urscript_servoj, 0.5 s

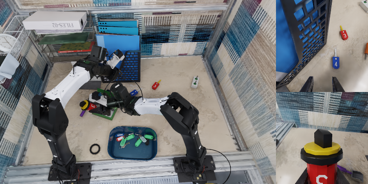R joints 52 116 73 25 -37 -16, 266 192 161, 0 97 -25, 100 2 8, 40. L joints -24 108 99 -38 18 20, 451 53 206, 45 -54 -71, -77 -64 0, 31. Camera -148 -19 889, 56 -3 -83, -6 -100 0
servoj([0.9019, 2.0228, 1.2752, 0.4444, -0.6433, -0.2765]) # right
rq_move(146) # right
servoj([-0.4124, 1.8858, 1.7249, -0.6709, 0.3105, 0.3490]) # left
rq_move(170) # left

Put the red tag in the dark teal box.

servoj([1.0977, 2.3212, 1.9802, -0.7337, -0.3401, -0.6365]) # right
rq_move(255) # right
servoj([-0.4119, 1.8808, 1.7245, -0.6272, 0.3342, 0.3508]) # left
rq_move(168) # left
